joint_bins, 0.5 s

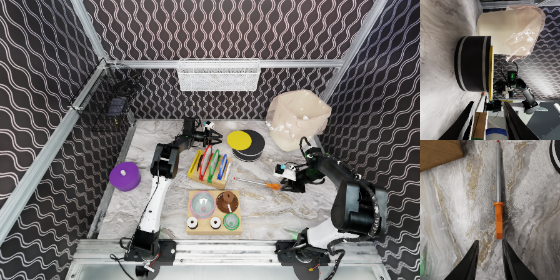R joints -11 90 56 -60 -30 -86, 253 -269 70, 5 50 -86, 96 -26 -9, 32. L joints -12 155 116 16 82 -68, 523 14 80, -10 -99 -7, 0 -7 100, 40. Camera -130 56 870, 63 1 -77, 1 -100 -1

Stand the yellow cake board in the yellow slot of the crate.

128 129 129 127 128 128 93 128 128 128 128 128 128 110
